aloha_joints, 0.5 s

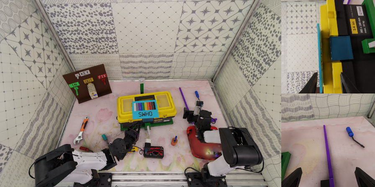R joints 1 91 23 46 0 4, 393 -299 85, 92 0 -38, -2 -100 -7, 93. L joints -60 74 13 58 -30 92, 238 55 172, 86 -51 -7, -4 7 -100, 40. Camera -107 29 895, 62 2 -78, 0 -100 -2
[-1.054, 1.292, 0.219, 1.011, -0.521, 1.605, 0.43, 0.010, 1.581, 0.395, 0.810, -0.002, 0.071, 1.00]

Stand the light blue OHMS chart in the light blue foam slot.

[-1.053, 1.287, 0.238, 1.051, -0.530, 1.607, 0.43, 0.010, 1.581, 0.395, 0.810, -0.002, 0.071, 1.00]
